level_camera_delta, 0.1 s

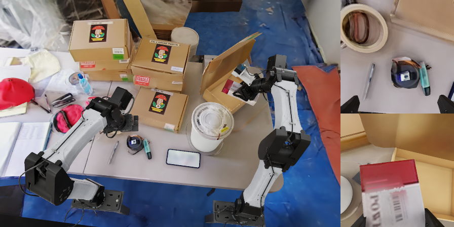R 319 702 541, -42 79 45, 63 -10 77, 60. L -186 767 376, 4 98 21, 100 -5 6, 95. Camera 916, 1 86 51, 100 -2 0

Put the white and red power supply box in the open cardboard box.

R522512544506519497489 L507519495498495503500
